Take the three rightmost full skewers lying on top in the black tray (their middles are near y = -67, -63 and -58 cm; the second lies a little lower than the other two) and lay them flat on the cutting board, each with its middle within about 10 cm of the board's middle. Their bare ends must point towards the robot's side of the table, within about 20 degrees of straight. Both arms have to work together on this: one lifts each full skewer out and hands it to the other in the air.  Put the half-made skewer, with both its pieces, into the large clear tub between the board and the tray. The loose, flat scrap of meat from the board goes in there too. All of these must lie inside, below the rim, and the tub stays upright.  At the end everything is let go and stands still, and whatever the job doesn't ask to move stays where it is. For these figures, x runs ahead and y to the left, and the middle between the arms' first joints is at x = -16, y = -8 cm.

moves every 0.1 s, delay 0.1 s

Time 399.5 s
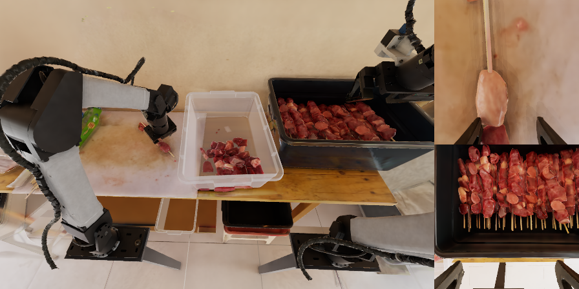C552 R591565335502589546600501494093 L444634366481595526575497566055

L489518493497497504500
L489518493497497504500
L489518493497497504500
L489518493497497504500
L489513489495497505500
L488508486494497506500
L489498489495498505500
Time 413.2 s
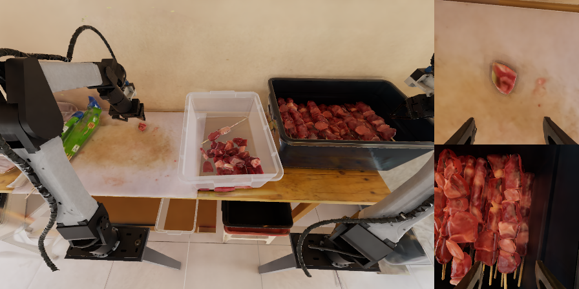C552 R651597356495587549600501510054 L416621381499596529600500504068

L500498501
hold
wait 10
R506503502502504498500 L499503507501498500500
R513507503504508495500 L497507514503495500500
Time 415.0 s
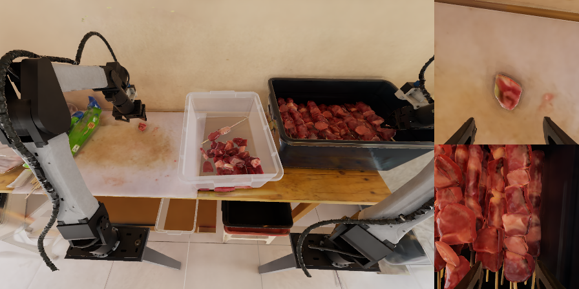C552 R649609352496588547600503502054 L414629386497596529599500510067

R509516500502504496500 L498521514502497500500
R503521497500503499500 L499518511503498500500
R502519497 L499519506501498500500
R501518497498501502500 L500522500499499500500
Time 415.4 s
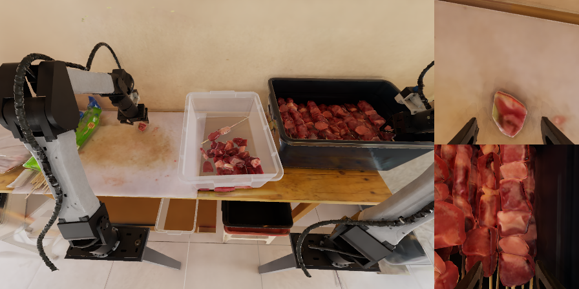C552 R650610353501586551600499500054 L414634389496595530599500512064

R501517497497501502500 L500520496
R501517497497501502500 L500516494497499500500
R501517497497501502500 L501511495
R501517497497501502500 L500509496
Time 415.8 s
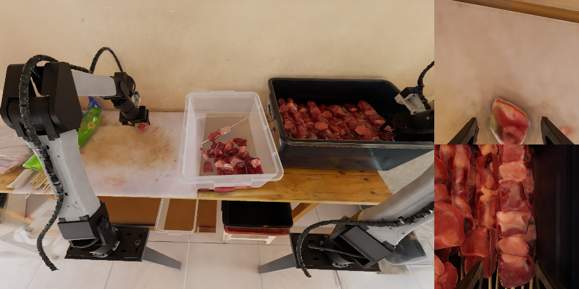C552 R650610353501586551600499499054 L414636390496595530599500513064

R501517497497501502500 L501509496
R501517496497501502500 L501509495
R501517496496501502500 L501509495
R501517496496501502500 L501507496
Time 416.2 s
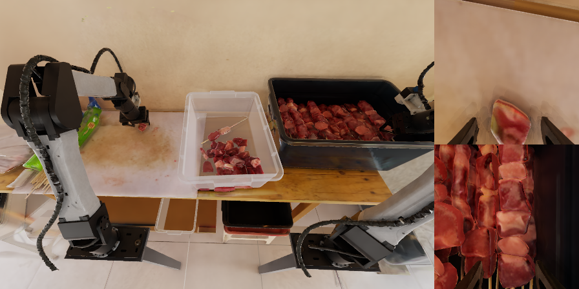C552 R650610353502586551600499499054 L414638389496595529599500513064

R501517496496501502500 L501503499
R501517496496501502500
R501516496497501502500
R504516493493502498500
R507514489489503495500
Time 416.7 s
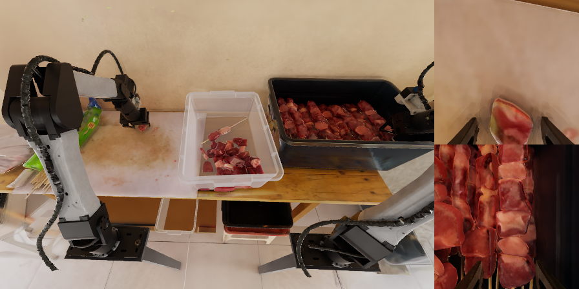C552 R650610353502586551600499499054 L414638389496596529599500513064

R508508492487503490505
R508500495487502487505
R508497497489502487505
R509493499492501488500
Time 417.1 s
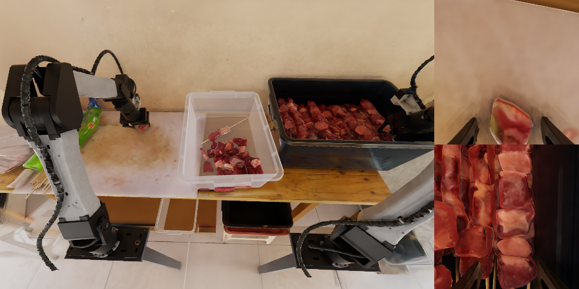C552 R651612352508589544600492498058 L414638389496596529599500513064

R507496499495501491500
R506499500498501493500
R504503500499500495500
R502506499499500497500
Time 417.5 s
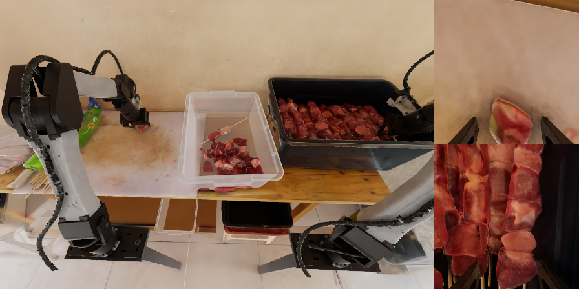C552 R652613351514591538599486498060 L414638389496596529599500513064

R501504499
R501503499
R500502500
R500502500
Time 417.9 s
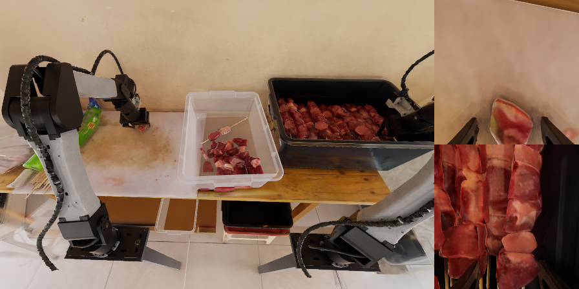C552 R652614351516591538599484498060 L414638389496596529599500513064

R500502500
R500502499
R500502500
hold
R498501500
R496500499
R494499499
R492498499
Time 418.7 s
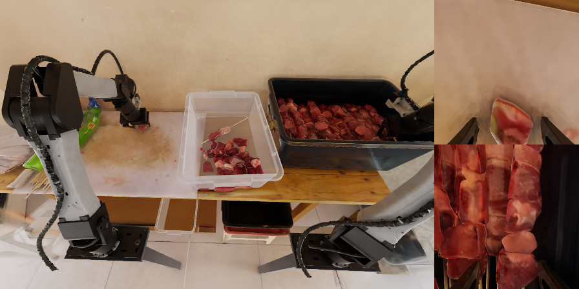C552 R652614351517591538599483498060 L414638389496596529599500513064

R490496499
R488495499
R488494500
R489494500
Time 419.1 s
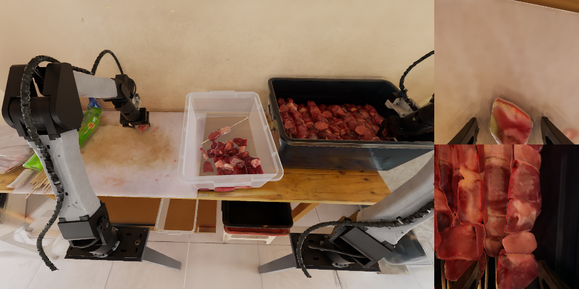C552 R652615351518591538598482498060 L414638389496596529599500513064

R489494500
R489494500
R489494500
R489494500
R489494500
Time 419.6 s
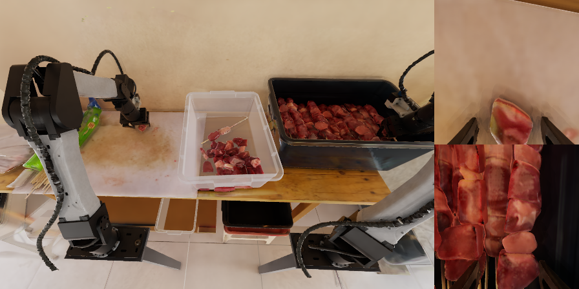C552 R651614351518591538598481498060 L414638389496596529599500513064

R492496500
R494498500
R496499500
R497499500
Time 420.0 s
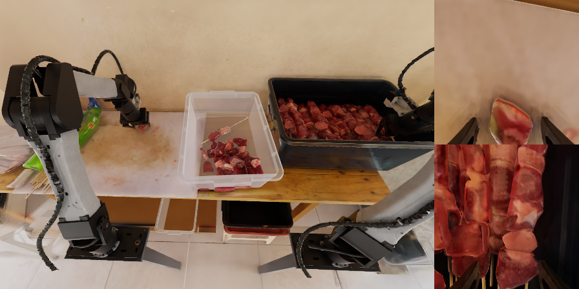C552 R650613351518591538598482498060 L414638389496596529599501513064

R498499500
hold
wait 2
R499500502503503503500
R499499504505506505500
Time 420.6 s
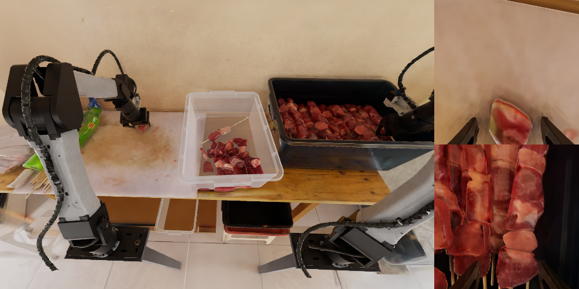C552 R650613351517591538598482497060 L414638389496596529599501513064

R500500503506508506508
R501502502507508507507
R503504502506507505506
R505504501505506504500
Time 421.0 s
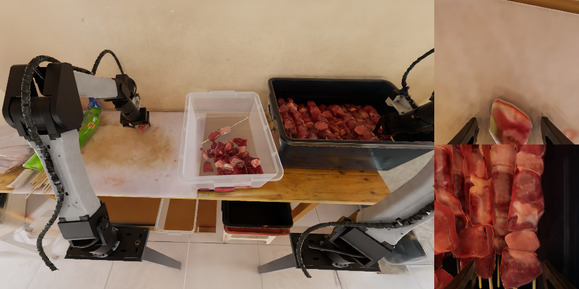C552 R649613352515590541599488490068 L414638389496596529599501513064

R505507500503504502500
R504510500502503502500
R504510499
R504509499
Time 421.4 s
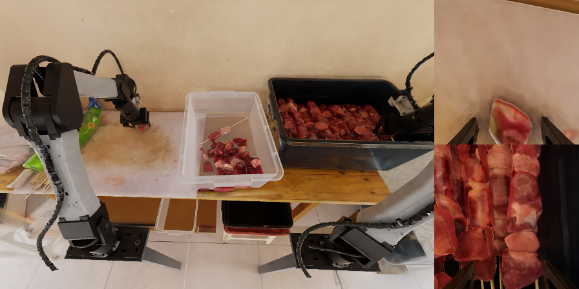C552 R649613352514589543599490488069 L414638389496596529599501513064

R503508499
R503508499
R503508499
R503508499
